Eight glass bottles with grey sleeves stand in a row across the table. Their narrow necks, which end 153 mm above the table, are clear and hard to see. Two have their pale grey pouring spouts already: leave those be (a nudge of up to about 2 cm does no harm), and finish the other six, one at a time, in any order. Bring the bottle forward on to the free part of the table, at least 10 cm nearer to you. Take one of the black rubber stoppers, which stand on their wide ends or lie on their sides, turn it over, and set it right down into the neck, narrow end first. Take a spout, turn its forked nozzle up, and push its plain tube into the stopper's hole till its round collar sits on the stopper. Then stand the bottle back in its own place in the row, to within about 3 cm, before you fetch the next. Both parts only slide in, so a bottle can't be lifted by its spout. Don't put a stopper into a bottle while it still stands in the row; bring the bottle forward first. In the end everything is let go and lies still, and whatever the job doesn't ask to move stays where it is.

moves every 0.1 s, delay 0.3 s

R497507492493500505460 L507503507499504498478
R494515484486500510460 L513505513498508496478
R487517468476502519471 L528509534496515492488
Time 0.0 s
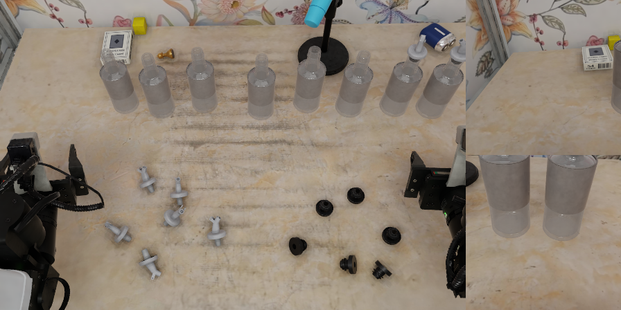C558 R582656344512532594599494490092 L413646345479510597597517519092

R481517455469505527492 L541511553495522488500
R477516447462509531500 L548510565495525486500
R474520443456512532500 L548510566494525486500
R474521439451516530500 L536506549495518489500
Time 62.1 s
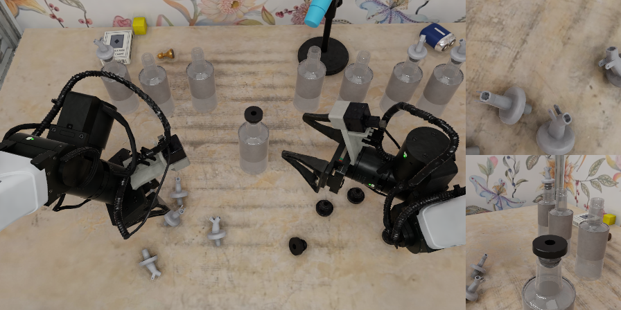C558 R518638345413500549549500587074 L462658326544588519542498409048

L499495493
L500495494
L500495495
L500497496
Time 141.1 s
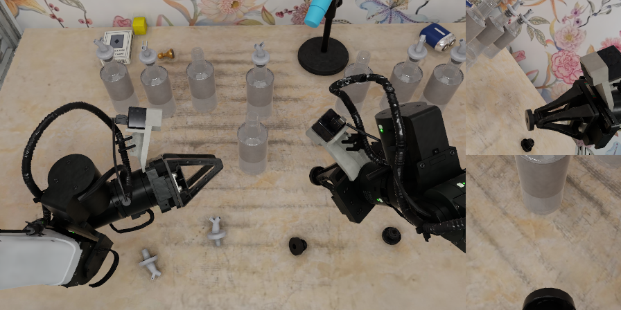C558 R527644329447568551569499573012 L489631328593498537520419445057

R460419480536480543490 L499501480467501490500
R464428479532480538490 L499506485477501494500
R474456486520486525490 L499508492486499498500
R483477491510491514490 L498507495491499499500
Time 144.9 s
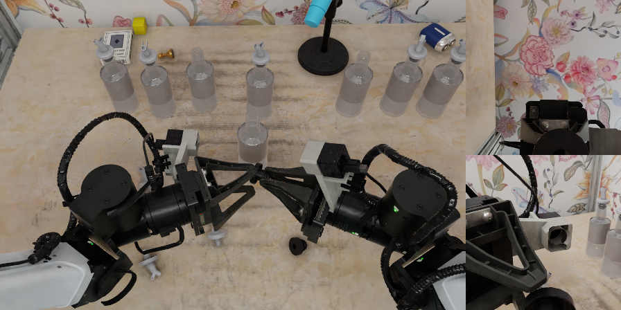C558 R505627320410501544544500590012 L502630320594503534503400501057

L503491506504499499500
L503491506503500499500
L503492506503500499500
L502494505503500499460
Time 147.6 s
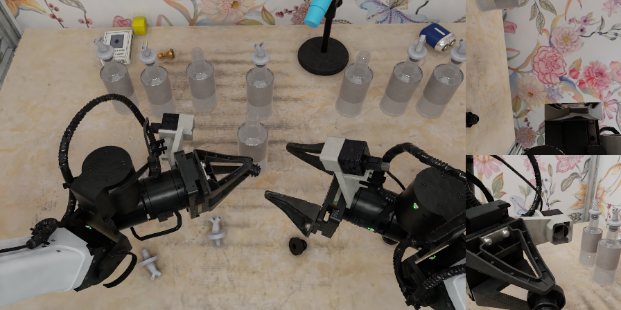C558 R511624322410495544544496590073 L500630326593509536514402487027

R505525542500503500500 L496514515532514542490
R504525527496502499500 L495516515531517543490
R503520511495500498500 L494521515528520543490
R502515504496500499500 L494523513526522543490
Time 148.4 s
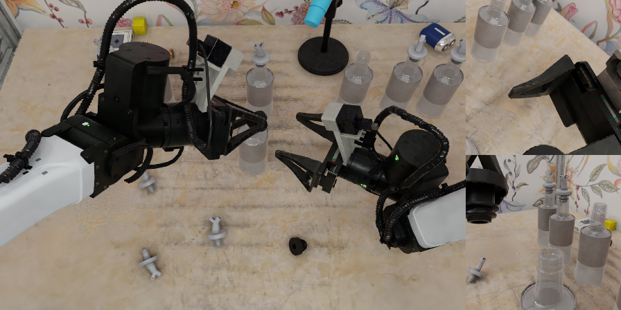C558 R515639345413498549549497587073 L504624342584543532549463421027

R503510501497501499500 L494512508512521524490
R502507500 L493513504506514517490
R501505499 L490521500498507511490
R500504499 L490527501493502507490
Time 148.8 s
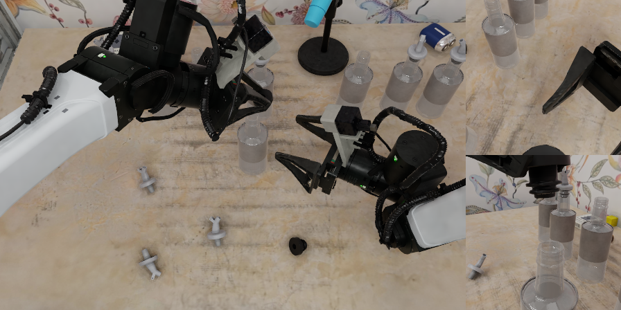C558 R515641346413499549549499587073 L506622350576559527532501405027

R500504499 L490527500492499505490
R500503498 L491523498492499504490
R500503498 L493516495493499503490
R500502499 L494513494494500503490
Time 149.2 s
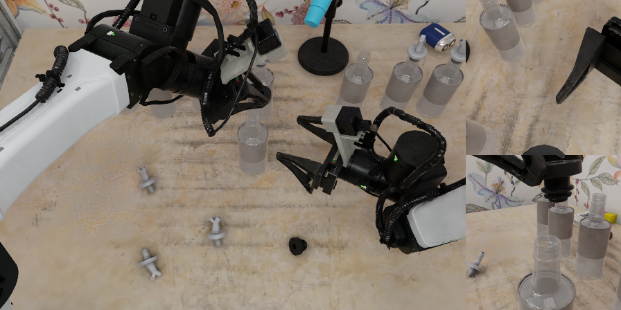C558 R516642346413500549549499587073 L505625353573565524524508403027

L494513494494500503490
L494513494494500503490
L495512494494499503490
L495511495494499502490
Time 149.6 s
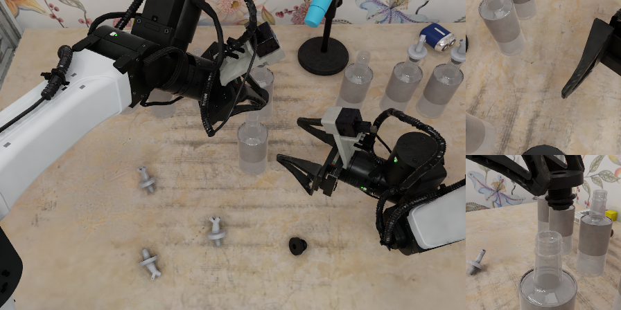C558 R516642345413500549549500587073 L505627354572566523524508403027

L495509496495499502490
L496508497496499501490
L498505497
L500502497
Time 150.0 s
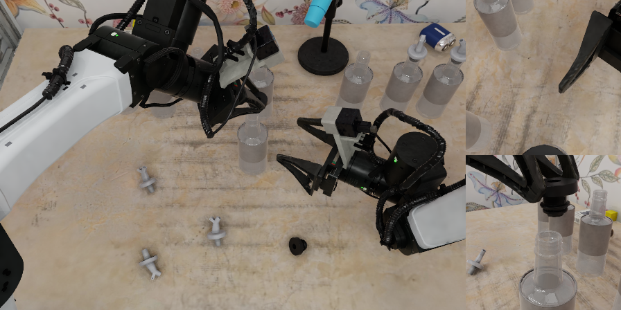C558 R516642345413500549549500587073 L504629353571567522524506403027

L500502498
L501501498
hold
hold
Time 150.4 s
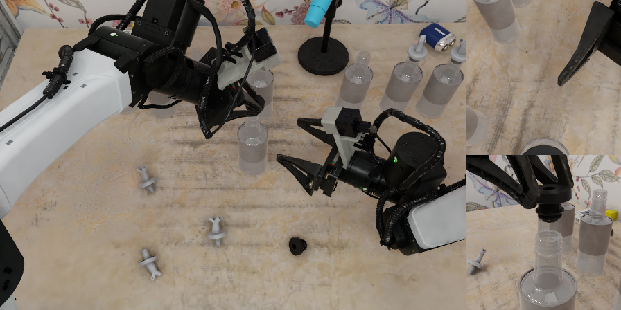C558 R516642345413501549549500587073 L503630353570568521524504403027

hold
hold
hold
hold
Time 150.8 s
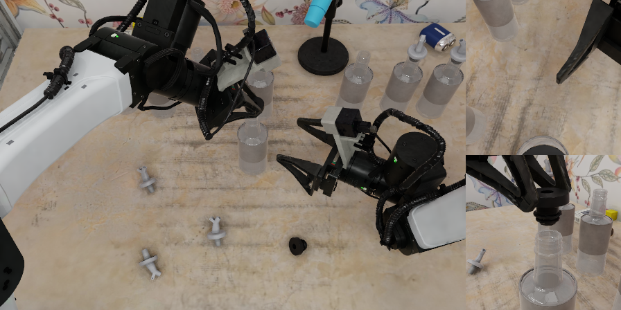C558 R516642345413501549549500587073 L503630353570569520525503403027

L499501501
L498503502499500500490
L498504503
L498504504
L498504504
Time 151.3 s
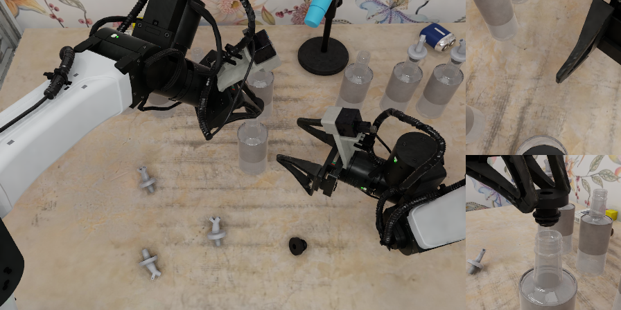C558 R516642345413501549549500587073 L503631353570569520525503403027

L498503503
L499502502
L499502502
L500502502
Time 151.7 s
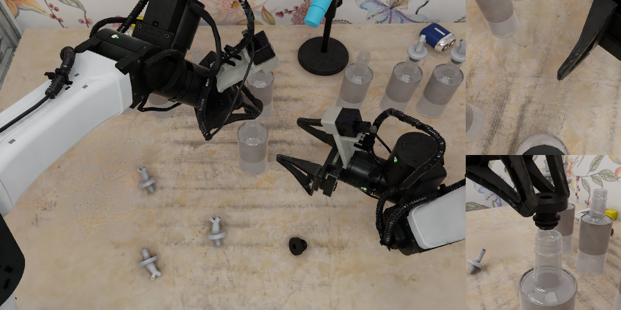C558 R516642345413501549549500587073 L502632353569569520525502403027

L500502502
L500501502
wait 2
L501498501
L501498501
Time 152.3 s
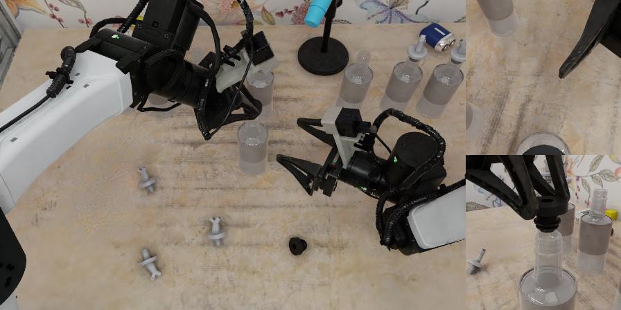C558 R516642345413501549549500587074 L502632353569569519526501403027

L500498501
L500498501
L501500501500500501490
L501502501
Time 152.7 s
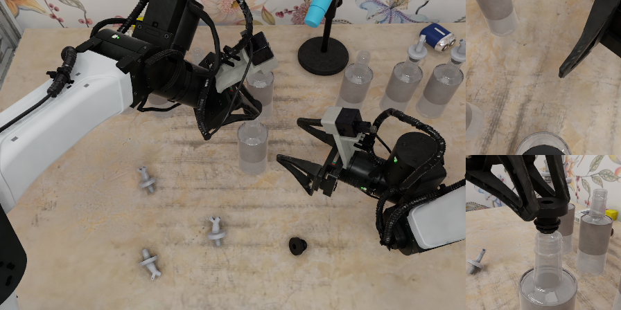C558 R516642345413501549549500587074 L502633353570569519525501403027

L500508501498499501490
L500512501497499502490
L500514501497499502490
L500515501497499502490
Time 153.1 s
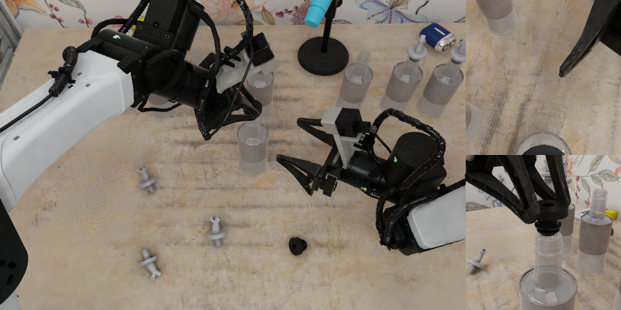C558 R516642345413501549549500587074 L502633353569570519525501403027

L500510500
L500505500
L500504500
L500504500
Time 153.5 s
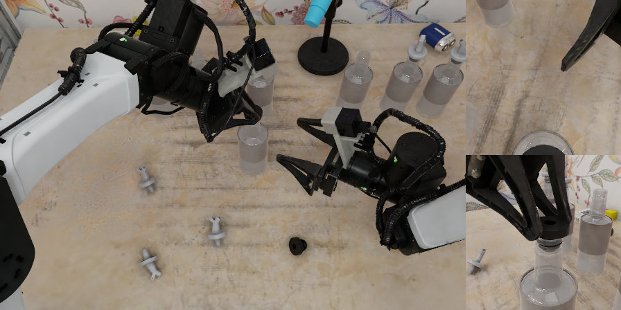C558 R516642345413501549549500587074 L502637354568571517525499403027

L500504500
L500504500
L500503500
L500503499
L499503499
L498503500
L498502500
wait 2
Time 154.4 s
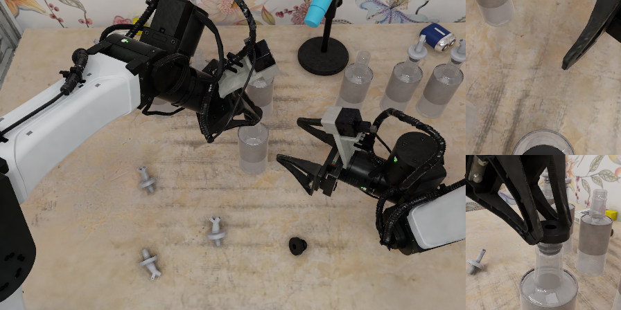C558 R516642345413501549549500587074 L502638354568571517525499403027

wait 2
R502497499 L500500500499500500529
R503494498499499500500 L500500500499500500529
R505489497 L500500499499500500522
R507483497501500500500
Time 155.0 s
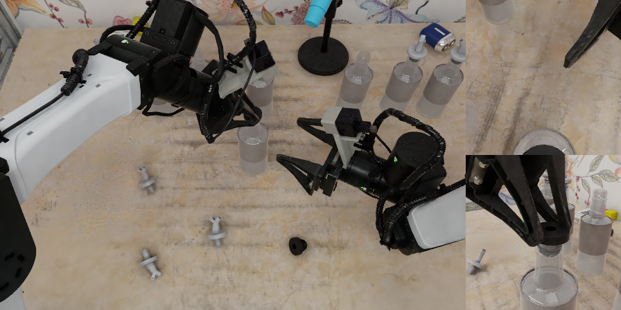C558 R516642345413501549549500587074 L502638354568571517526499403030

R506481498 L495495495498501501500
R504485498 L489491491497501502500
R503492497 L481481489496499502500
R503494498 L474469490496497501500
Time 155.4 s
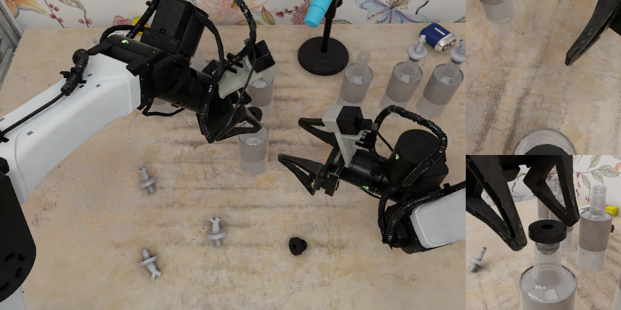C558 R517642345413502549549502587074 L502638354568571517526499403055

R503493498 L470470493493488501500
R503493498 L470474493489480502500
R502493498 L469485491483471504500
R501494497 L467497489478465507500
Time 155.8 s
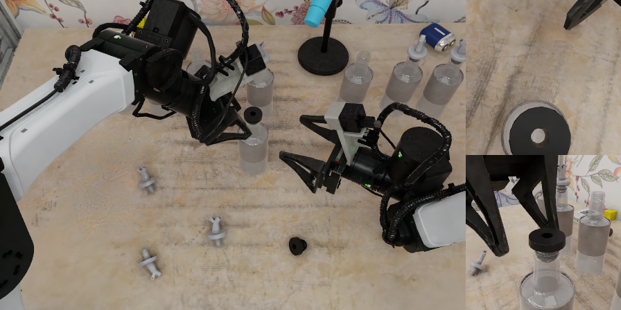C558 R517640345413502549549501587074 L498640352564575513528492404055

R501498498 L463505489475460508493
R501501498 L460509487474458509493
R501502499 L459510486475457510495
L458510486477456510500
